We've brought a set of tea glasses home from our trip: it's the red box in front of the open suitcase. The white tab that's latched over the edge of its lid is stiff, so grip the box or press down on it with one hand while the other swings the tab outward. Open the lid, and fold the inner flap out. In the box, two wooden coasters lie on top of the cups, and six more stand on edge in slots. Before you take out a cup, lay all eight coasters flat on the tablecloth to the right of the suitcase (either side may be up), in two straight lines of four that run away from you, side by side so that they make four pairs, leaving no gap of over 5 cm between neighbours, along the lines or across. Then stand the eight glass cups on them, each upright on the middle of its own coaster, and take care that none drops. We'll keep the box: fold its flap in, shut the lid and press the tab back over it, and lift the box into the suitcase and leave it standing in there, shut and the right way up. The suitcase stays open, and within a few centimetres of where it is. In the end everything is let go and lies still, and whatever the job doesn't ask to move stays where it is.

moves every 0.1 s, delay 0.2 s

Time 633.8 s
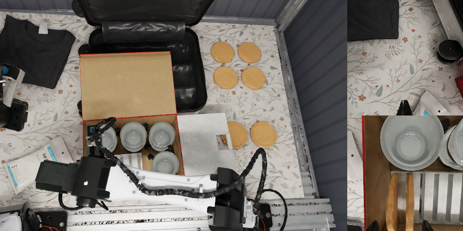C568 R472687281492593535599504514045 L422679319513583554597500478000

R506502500501501496500
R505501502501502498500
R503499503
R501499503
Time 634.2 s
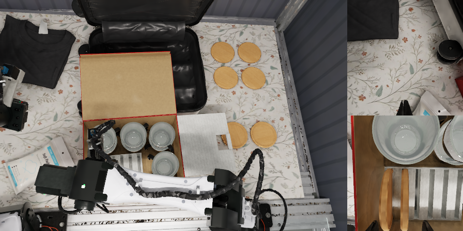C568 R473689279496594534599500514045 L422679319513583554597500478000

R500499502
R500499502
hold
hold
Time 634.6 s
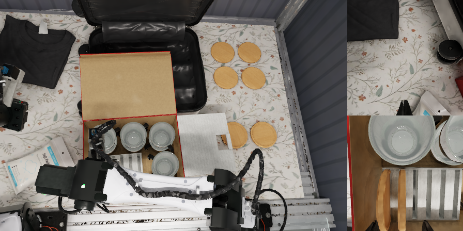C568 R474688279497594535599499512045 L422679319513583554597500478000

hold
R499501501500500500479
R498502501500500500479
R498506501500500500489
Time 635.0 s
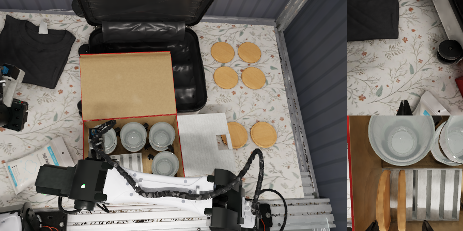C568 R474688280497594535599499512040 L422679319513583554597500478000

R498511501
R499514500
R500517500
R500515500
